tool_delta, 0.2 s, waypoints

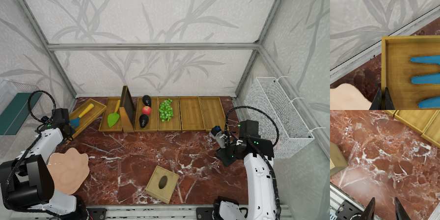R 230 681 327, -27 89 37, 81 1 58, 29. L -530 754 455, -56 76 33, 52 2 85, 5. Camera 886, 0 77 64, 100 0 0

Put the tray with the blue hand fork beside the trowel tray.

R500500500500500500499 L514542522522508465495
